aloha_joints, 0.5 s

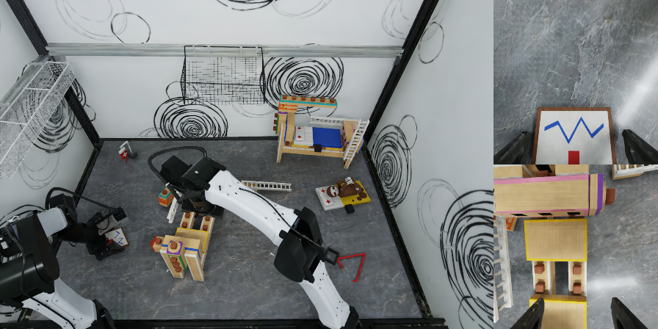R joints 55 125 127 -81 14 64, 298 51 182, 32 2 -95, -17 -98 -8, 61. L joints 27 97 48 -37 27 81, 284 364 23, 28 -38 -88, -83 -56 -2, 89. Camera -131 -49 897, 64 -2 -77, -1 -100 1
[0.479, 1.689, 0.846, -0.639, 0.469, 1.420, 1.00, 0.962, 2.174, 2.223, -1.408, 0.243, 1.117, 0.69]

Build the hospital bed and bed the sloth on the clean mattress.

[0.474, 1.716, 0.845, -0.622, 0.473, 1.404, 1.00, 0.962, 2.174, 2.223, -1.408, 0.243, 1.117, 0.69]
